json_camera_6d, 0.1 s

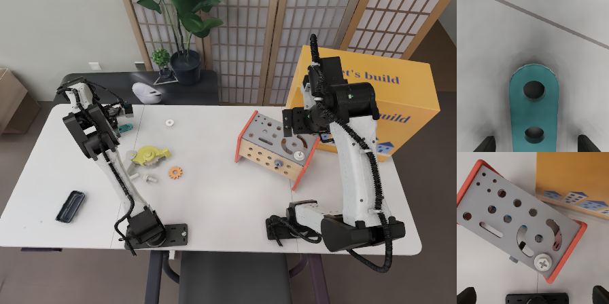R 205 -68 690, -1 10 100, 100 -5 1, 94. L -457 -94 1041, 20 45 87, 36 79 -49, 65. Camera 862, -1 -51 -86
{"right": {"position": [0.205, -0.068, 0.690], "rotation": [-0.048, -0.994, 0.096, 0.999, -0.047, 0.012], "gripper": 0.094}, "left": {"position": [-0.457, -0.094, 1.041], "rotation": [0.911, -0.412, 0.007, 0.363, 0.795, -0.486], "gripper": 0.065}}

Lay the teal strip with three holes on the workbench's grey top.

{"right": {"position": [0.205, -0.068, 0.690], "rotation": [-0.048, -0.994, 0.097, 0.999, -0.047, 0.012], "gripper": 0.094}, "left": {"position": [-0.454, -0.096, 1.044], "rotation": [0.909, -0.418, 0.008, 0.371, 0.797, -0.477], "gripper": 0.054}}
